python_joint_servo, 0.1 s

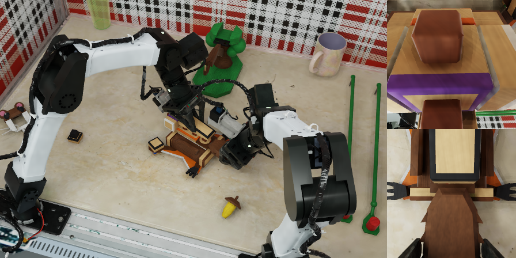R joints 22 83 48 -33 -21 -41, 262 -132 70, 19 46 -87, 93 -37 0, 60. L joints -38 122 104 -63 29 -109, 303 -31 100, -18 -46 -87, 93 -37 0, 31. Camera -397 -216 952, 62 17 -77, 27 -96 0
right.servo_j([0.392, 1.446, 0.830, -0.568, -0.372, -0.718])
right.gripper.move(0.060)
left.servo_j([-0.658, 2.127, 1.816, -1.095, 0.498, -1.899])
left.gripper.move(0.031)

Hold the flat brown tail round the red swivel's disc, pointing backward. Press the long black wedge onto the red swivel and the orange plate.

right.gripper.move(0.019)
left.servo_j([-0.658, 2.127, 1.817, -1.097, 0.498, -1.896])
left.gripper.move(0.000)
